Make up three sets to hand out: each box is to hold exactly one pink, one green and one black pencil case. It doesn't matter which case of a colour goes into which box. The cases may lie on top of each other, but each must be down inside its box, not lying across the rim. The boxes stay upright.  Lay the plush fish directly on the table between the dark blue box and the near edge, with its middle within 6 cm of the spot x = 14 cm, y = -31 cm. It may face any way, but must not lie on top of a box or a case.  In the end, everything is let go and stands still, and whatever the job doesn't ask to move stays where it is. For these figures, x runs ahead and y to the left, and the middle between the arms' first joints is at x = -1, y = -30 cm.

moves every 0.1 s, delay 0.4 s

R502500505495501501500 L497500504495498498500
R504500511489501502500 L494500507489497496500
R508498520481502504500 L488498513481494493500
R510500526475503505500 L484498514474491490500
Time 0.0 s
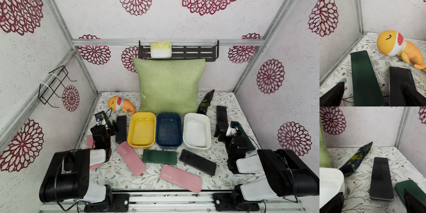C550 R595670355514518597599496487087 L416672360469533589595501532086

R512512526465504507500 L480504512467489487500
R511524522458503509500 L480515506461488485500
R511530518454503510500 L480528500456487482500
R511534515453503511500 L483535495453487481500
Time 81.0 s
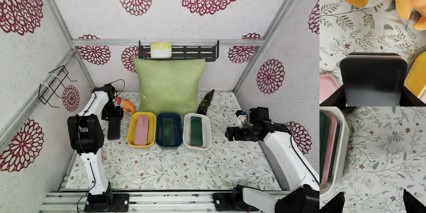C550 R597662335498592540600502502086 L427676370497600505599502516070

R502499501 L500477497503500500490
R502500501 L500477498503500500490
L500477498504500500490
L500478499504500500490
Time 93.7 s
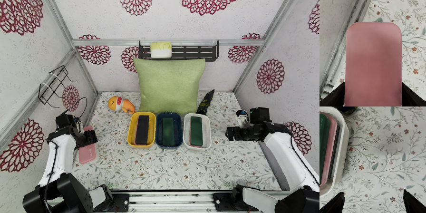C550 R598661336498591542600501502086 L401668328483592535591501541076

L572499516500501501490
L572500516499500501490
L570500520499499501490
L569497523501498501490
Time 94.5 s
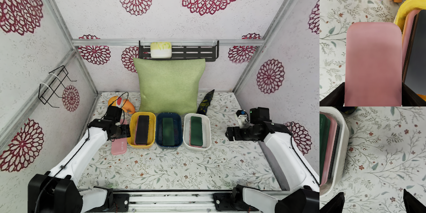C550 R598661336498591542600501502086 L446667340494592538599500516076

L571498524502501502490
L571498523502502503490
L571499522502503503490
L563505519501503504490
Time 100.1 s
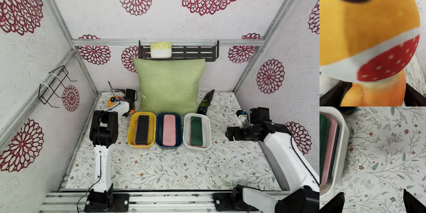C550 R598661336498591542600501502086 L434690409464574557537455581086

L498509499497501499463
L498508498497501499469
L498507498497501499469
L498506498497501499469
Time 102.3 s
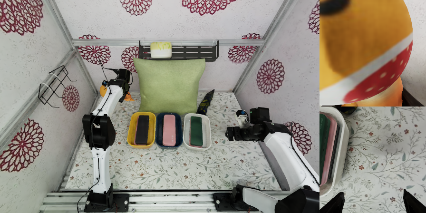C550 R598661336498591542600501502086 L433655406464576554538459583062

L498477499505500499490
L498477499505500499490
L498477499505500499490
L498477499505500499490
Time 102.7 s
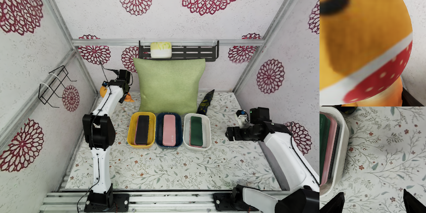C550 R598661336498591542600501502086 L433656406464577554538460583062

L498478499505500499490
L498482499504500500490
L499490500
L500497501
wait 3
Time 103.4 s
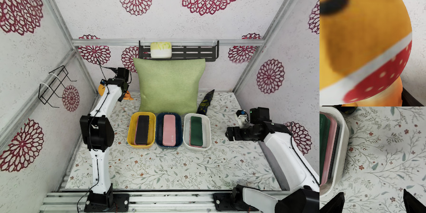C550 R598661336498591542600501502086 L432651405465575557538456581062

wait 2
L509501489500507500490
L517501477500514500490
L533499458500526500490
L545489450503534499490
L557485445506542498490
L565487443506547498490
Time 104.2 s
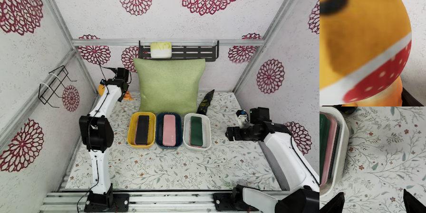C550 R598661336498591542600501502086 L432652403466575556540457581062

L567493441505549498490
L567498440504550499490
L567501437502550499490
L567501433502551499490
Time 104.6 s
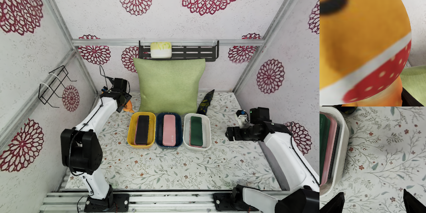C550 R598661336498591542600501502086 L442651383485577562561458567062

L567501430501551499490
L565504425500551499490
L563507422498551500490
L562510419497550500490
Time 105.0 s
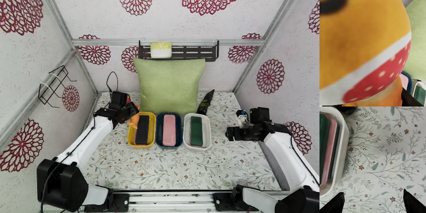C550 R598661336498591542600501502086 L460649362516575564584455531062

L560511418496550501490
L558510416496549501490
L556510416496549501490
L554509415496548500490
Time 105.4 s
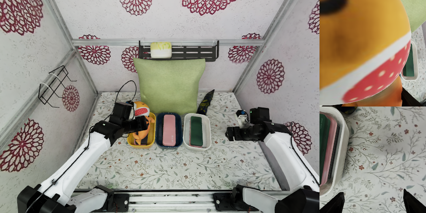C550 R598661336498591542600501502086 L479647340545573552588455487062

L550516418496546500490
L547522423496543500490
L532542447496530501490
L519558469496519501490
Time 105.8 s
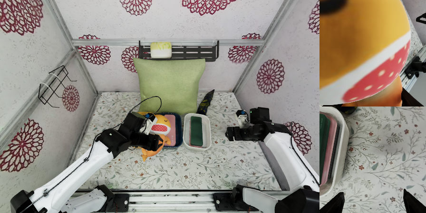C550 R598661336498591542600501502086 L498647316563574524572456447062

L509564487497509499490
L509560495499506497490
L512546498500505495490
L514535500501504494490
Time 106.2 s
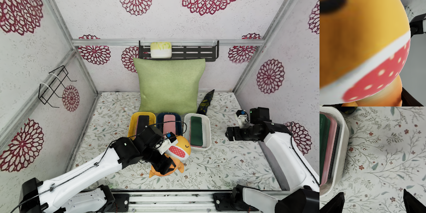C550 R598661336498591542600501502086 L511655294566575497547455424061

L514518500501504493490
L512508498501504494490
L509502497500504495490
L507503495499504497490
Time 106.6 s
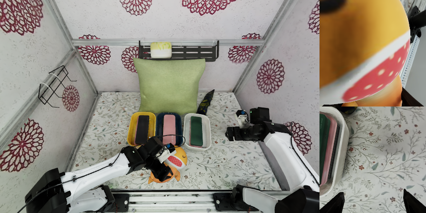C550 R598661336498591542600501502086 L510675293563578493547455424061

L504505493498504498490
L503506492497504499490
L502506491497504499490
L502507491497504500490
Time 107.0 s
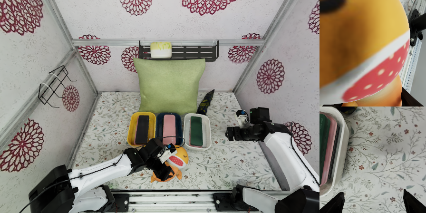C550 R598661336498591542600501502086 L512677294566575495545456422061

L502506491497504500490
L502506491497504499490
L502506491497504500490
L502506491497504500490
L502506491497504500490
L502517489497504500490
L501527486497504500490
L500533487497503500490
L502531491497502499490
L505524496499501497490
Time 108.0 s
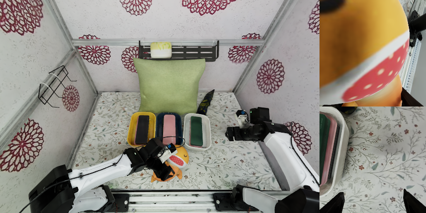C550 R598662336498591542600501502086 L513676294567574496544456422061

L507520498499501496490
L506512498499501497527
L506505498499501497527
L503502497498501498522
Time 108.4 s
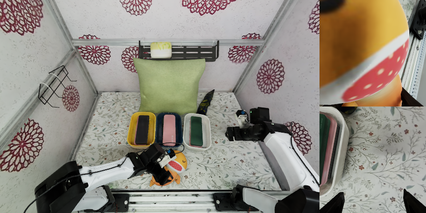C550 R598662336498591542600501502086 L511686291564576492544455422061

L500503495497501500500
L489495495496501501500
L480487496496501501500
L467474497496501501500
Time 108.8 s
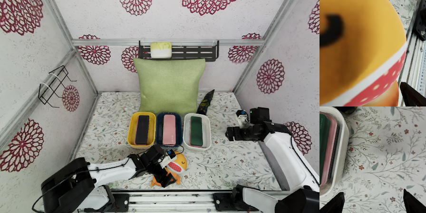C550 R598662336498591542600501502086 L513689292567574494542456421085

L459467497496502502500
L453463495495503503500
L451463491494505504500
L457473486492505505500
